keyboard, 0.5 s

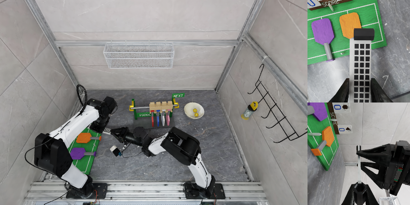R -232 738 396, -95 1 32, -1 -100 0, 17. L -317 731 418, -39 91 13, 29 -1 96, 33. Camera 890, 0 77 64, 100 0 0

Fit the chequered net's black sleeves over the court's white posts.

R> k18 j6 x17 L> d1 r6 w1 z27
